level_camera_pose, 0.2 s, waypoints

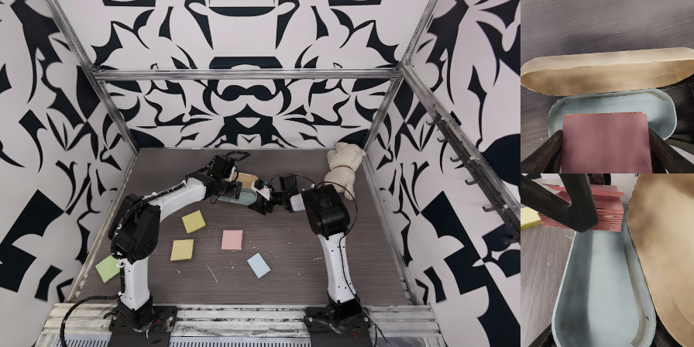R -35 888 567, -89 39 22, 23 0 97, 74. L -126 813 572, 18 83 53, 96 -3 -28, 75. Camera 901, 0 78 62, 100 0 0
R491722392411539522523500597074 L469703393518583553596497472075

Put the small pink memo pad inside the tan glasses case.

R491722392411539522524500597033 L468708395514583554597500475035
